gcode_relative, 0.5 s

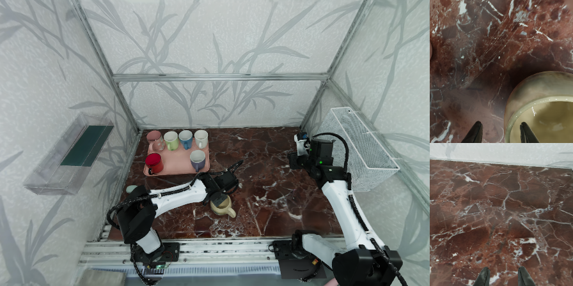R 332 -304 243, 77 7 -64, 10 -100 0, 23. L 227 45 93, 39 -5 -92, -72 -63 -28, 33. Camera -128 51 889, 64 -1 -77, -2 -100 0

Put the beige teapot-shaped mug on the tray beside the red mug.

T1 G91 G1 X0.0 Y0.0 Z0.0 A0.0 B0.0 C0.0 S23.7
T2 G91 G1 X0.2 Y0.4 Z-0.7 A0.0 B0.3 C-0.1 S33.6
